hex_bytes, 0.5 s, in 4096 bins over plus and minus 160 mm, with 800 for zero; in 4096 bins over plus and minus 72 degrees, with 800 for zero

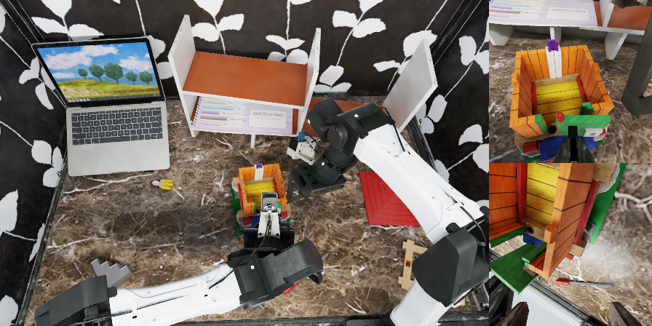R 139 642 276, -34 93 -17, 85 38 36, 72. L 60 658 231, 8 49 87, 100 -6 -6, 8. Camera 818, 0 87 49, 100 -1 0

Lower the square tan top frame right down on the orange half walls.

7F98068018007FC8023E28067F97FD7FE8007FFFFF
